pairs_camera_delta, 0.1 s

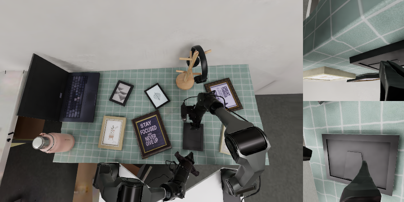R 225 126 816, -7 63 78, 13 -76 63, 57. L 210 288 782, 49 -35 80, -72 -68 14, 0. Camera 893, -9 -27 -96

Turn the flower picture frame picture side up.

R: position x=-4 y=+7 z=+21 rotation rx=+1.1 ry=-0.6 rz=+0.7 grip=+1 | L: position x=+2 y=+3 z=+21 rotation rx=-0.2 ry=+0.2 rz=-0.3
